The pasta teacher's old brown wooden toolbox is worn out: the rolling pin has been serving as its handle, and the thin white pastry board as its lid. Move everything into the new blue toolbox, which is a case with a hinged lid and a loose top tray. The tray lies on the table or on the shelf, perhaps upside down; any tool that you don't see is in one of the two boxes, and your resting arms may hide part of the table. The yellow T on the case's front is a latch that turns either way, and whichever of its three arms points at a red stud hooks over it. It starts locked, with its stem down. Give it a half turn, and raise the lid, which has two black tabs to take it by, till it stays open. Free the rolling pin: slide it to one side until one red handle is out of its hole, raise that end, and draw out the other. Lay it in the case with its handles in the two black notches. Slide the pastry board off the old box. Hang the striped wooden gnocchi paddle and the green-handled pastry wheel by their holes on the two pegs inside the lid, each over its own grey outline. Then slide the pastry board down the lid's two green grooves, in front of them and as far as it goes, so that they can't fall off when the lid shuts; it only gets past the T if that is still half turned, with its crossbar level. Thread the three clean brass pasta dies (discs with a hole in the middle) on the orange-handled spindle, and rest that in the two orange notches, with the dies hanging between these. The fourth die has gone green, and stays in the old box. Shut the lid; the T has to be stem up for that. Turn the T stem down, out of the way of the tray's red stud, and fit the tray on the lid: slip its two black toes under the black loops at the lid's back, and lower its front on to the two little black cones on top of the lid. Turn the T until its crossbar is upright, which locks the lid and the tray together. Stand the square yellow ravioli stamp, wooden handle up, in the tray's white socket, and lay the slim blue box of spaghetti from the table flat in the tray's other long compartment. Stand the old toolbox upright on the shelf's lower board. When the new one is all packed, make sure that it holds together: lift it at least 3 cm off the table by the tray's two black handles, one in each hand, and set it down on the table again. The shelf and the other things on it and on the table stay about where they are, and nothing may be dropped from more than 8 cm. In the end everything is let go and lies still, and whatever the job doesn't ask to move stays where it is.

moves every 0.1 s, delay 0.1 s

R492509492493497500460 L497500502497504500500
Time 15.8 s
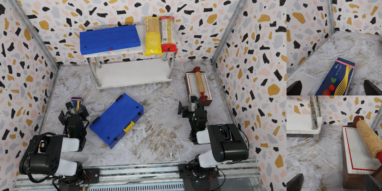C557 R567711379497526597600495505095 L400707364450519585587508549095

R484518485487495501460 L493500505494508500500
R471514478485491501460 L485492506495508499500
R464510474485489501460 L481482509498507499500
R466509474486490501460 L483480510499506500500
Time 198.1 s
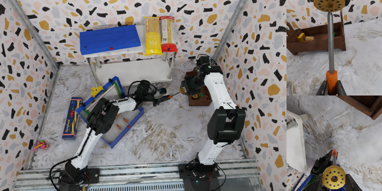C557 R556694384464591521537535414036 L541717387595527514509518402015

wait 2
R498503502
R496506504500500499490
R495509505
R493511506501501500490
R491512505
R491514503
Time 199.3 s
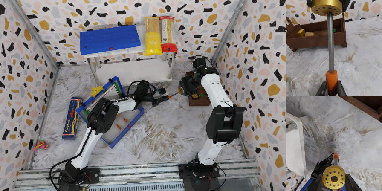C557 R554698386466591524537536415036 L539720388595529515510516402015

R486518497 L504490498503501498490
R486518496497499502490 L505488497504502497490
R485518494496499502490 L506486496504502496490
R484518493496498502490 L506485496505503496490
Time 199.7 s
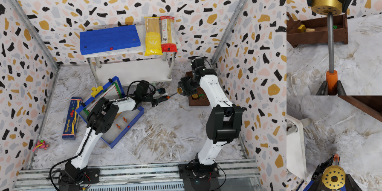C557 R554700388467591526537537415036 L539721388594531516512515402015

R482520492495498503490 L506485495504503496490
R481521492495497503490 L506484496505503496490
R482519491495497503490 L507483496504503495490
R482519491495497503490 L507482496505503495490
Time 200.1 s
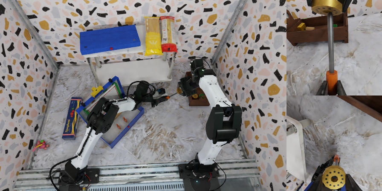C557 R554701388469591526537537415036 L538722388593532517512515402015

R482518491495497504490 L507481496505504495490
R482517491495497504490 L508481496505504495490
R482517491495497504490 L508480496505504495490
R482517491495497504490 L508480496505504495490
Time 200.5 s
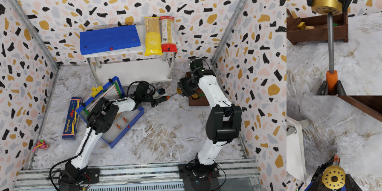C557 R553701388469591526536537415036 L538723388593532517513514402015

R482517491495497504490 L508480496505504495490
R483517490495497504490 L508480496505504495490
R488512486494497504490 L508480496505504495490
R493507482494497504490 L508480496505504495490
R495503482493497504490 L508480495505504495490
R497499482494497504490 L508480496505504495490
R498497483494497504490 L507482496504504495490
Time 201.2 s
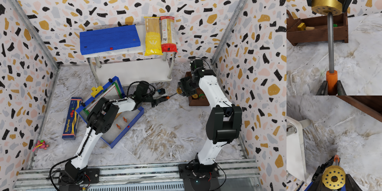C557 R554701387469591526536537414036 L539722388594531516512515402015

R499495485495497503490 L504484499504503496490
R499494487495497503490 L502486501503502497490
R501494489496497502490 L501489502
R502494490497497502490 L500493502
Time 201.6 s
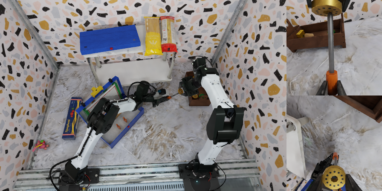C557 R555697385467592523536535414036 L540719387595527514509518402015

R503494491497497502490 L499497502
R504493492497497502490 L498501502499498502490
R504492494498498502490 L496504503498497503490
R502495497 L494508504497496504490
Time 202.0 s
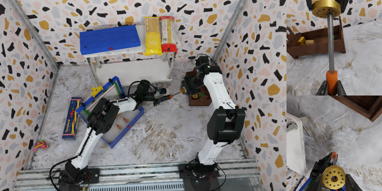C557 R557693384467592522537535414036 L542714386597523512507522403015

R500499498499498502490 L494514504496496504490
R497503498 L494518504495496505490
R497505499 L494520504495496505490
R495508499 L494520504495496505490
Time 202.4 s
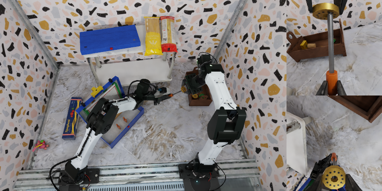C557 R558692384467591523537535414036 L542713387597522512507523403015

R493509498 L494519504495496505490
R493508498 L494518503495497504490
R495507498 L495518502496498504490
R495506498 L495516501496498504490
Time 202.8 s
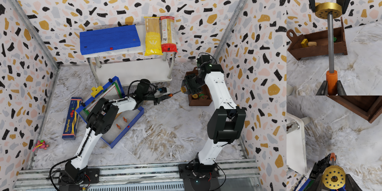C557 R558693384467592522537534414036 L542713387596523514509522403015

R495506498 L495515500496499503490
R495506498 L496513500497499502490
R495505498 L497511499
R495503499 L499508499
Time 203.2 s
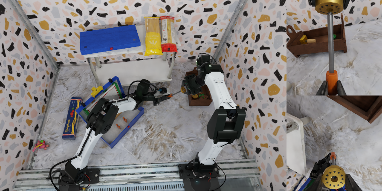C557 R557694384466592521537534414036 L541716387595526515510520402015

R496501500 L500506499
R497501500 L500504500
L500504500
L500504500
